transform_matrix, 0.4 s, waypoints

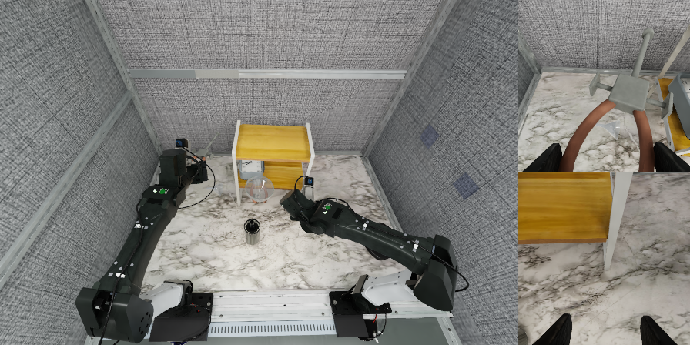R 281 -120 209, 73 -12 -67, -12 -99 4, 56. L 378 276 318, 88 0 -47, 3 -100 4, 76. Camera -135 58 882, 65 -2 -76, -1 -100 1
right matrix: 0.672 -0.124 0.730 0.281 -0.052 -0.991 -0.120 -0.120 0.739 0.042 -0.673 0.209; gripper: 0.056
left matrix: 0.472 0.029 0.881 0.378 0.051 -0.999 0.005 0.276 0.880 0.043 -0.473 0.318; gripper: 0.076

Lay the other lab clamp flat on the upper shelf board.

right matrix: 0.547 -0.423 0.722 0.279 -0.211 -0.905 -0.370 -0.197 0.810 0.050 -0.584 0.187; gripper: 0.073
left matrix: 0.439 0.116 0.891 0.363 0.102 -0.992 0.079 0.225 0.893 0.057 -0.447 0.390; gripper: 0.035
